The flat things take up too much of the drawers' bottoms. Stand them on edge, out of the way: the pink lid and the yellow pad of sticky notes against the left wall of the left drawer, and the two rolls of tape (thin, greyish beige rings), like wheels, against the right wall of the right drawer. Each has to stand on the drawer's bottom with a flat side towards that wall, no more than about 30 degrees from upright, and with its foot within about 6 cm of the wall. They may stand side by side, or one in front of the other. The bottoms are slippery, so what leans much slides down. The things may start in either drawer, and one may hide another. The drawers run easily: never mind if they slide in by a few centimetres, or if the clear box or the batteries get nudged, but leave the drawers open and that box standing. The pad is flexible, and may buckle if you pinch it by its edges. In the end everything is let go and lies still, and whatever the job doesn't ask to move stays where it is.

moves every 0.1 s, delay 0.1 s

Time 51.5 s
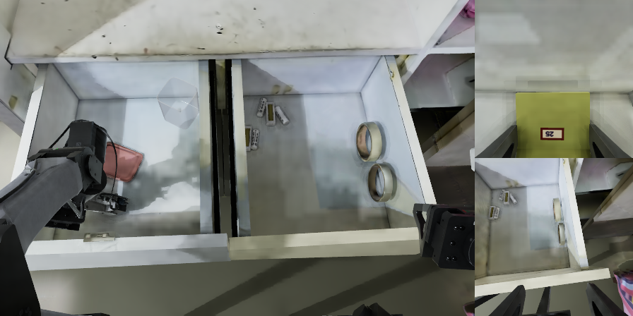C565 R574609286504576565600499494065 L409667302435576499504502400076

L500503499499500500512
L501503499
L501503499
L501502499
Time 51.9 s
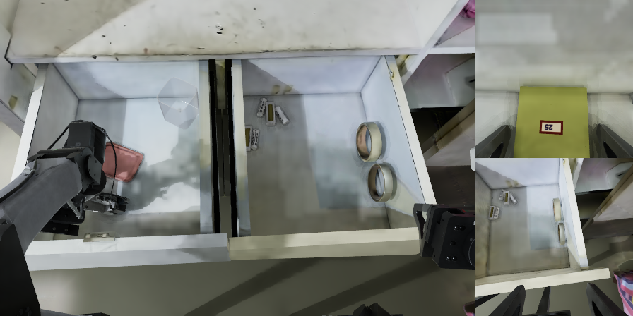C565 R574609286504576565600499494065 L409667302435576499504503400091

L501502499
hold
hold
hold
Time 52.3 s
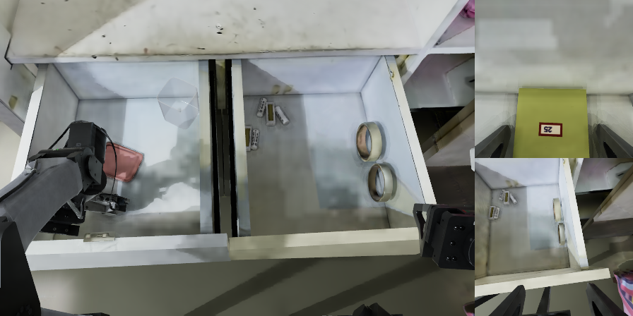C565 R574609286504576565600499494065 L409667302435576499504502400091

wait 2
L507496500
L514492500
L523486502
L530480505500499499500
L532479514501499498500
L531482517501499497500
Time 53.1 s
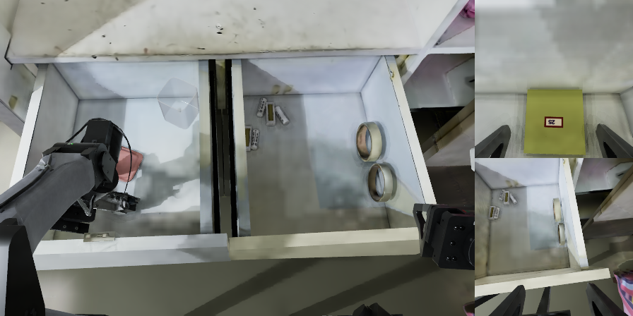C565 R574609286504576565600499494065 L415665303435576500502502400091

L529486520499501494500
L528486522498503491500
L528484525497507487500
L529483526496510484500
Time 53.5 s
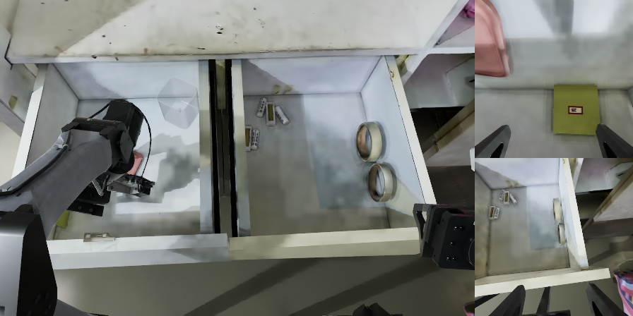C565 R574609286504576565600499494065 L423660312437577504499504400091

L530483526494514481500
L531484526493517479500
L532489527492519478500
L531493528492520477500
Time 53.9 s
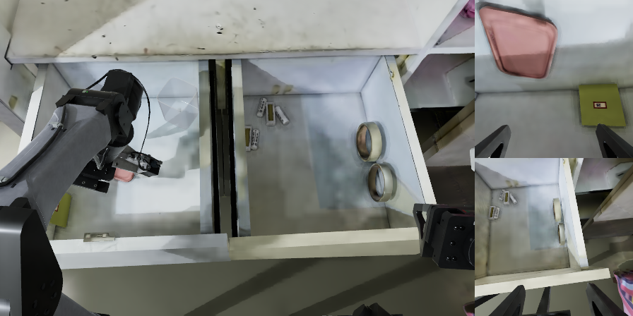C565 R574609286504576565600499494065 L429654322449585510487504401091

L528507522493517480500
L522516514494513483500
L517520508495510486500
L514519509498507489500
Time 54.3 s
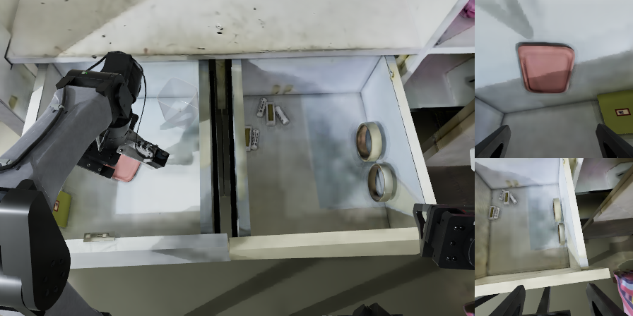C565 R574609286504576565600499494065 L435656329463592510473500404091

L511516508500504491500
L509515506501503493500
L508514504501502494500
L507513504501501494500
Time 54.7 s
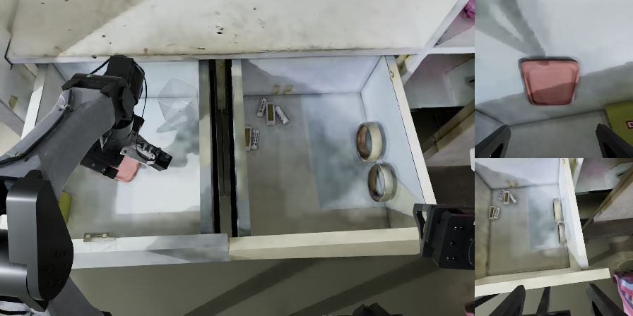C565 R574609286504576565600499494065 L436661330466594510469499405091

L507513504501501494500
L507512504501501494500
L507511503501501494500
L506508504501500494500
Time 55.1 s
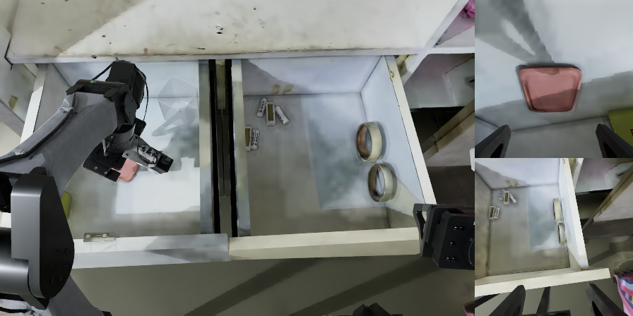C565 R574609286504576565600499494065 L436664330467594511468500405091

L506506503501500494500
L506504503500500494500
L506504502500500495500
L506503502500500495500
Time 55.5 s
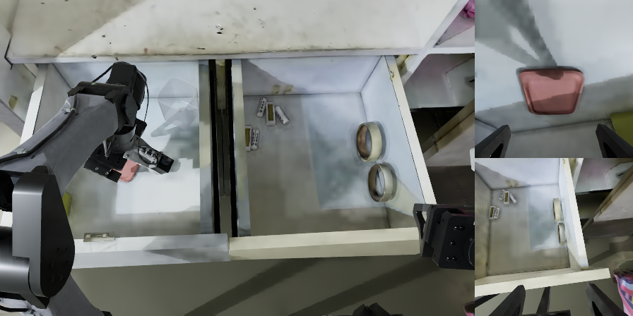C565 R574609286504576565600499494065 L437665330467594511468500405091

L506503502500500495500
L505502502500500495500
L503501502500500497500
L502500502
